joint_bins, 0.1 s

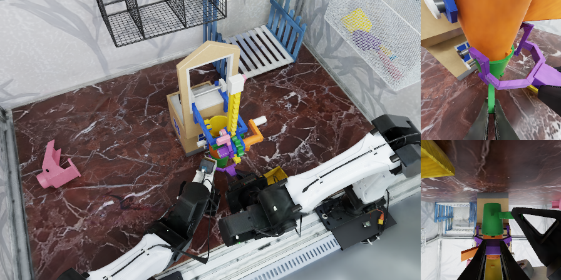R joints 86 97 63 -48 62 -101, 168 -3 142, 89 1 -46, -2 100 -2, 21. L joints -57 65 16 18 -11 -6, 200 50 90, 62 -61 -49, -71 -71 -1, 9. Camera -105 181 857, 47 -21 -86, -40 -92 0

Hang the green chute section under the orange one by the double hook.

126 128 128 130 126 126 0 128 128 128 128 128 128 0
